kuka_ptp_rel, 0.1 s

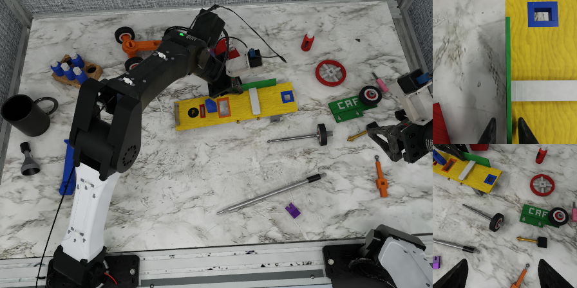R joints -25 55 56 -63 -34 -46, 236 -309 213, 58 34 -75, 50 -87 -1, 70. L joints -30 137 113 -42 30 50, 431 -44 55, 4 -61 -79, -100 -7 0, 23. Camera -24 27 790, 38 -1 -93, -5 -100 -1

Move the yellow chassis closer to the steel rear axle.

R: GRIP(71.3)
L: GRIP(18.7)
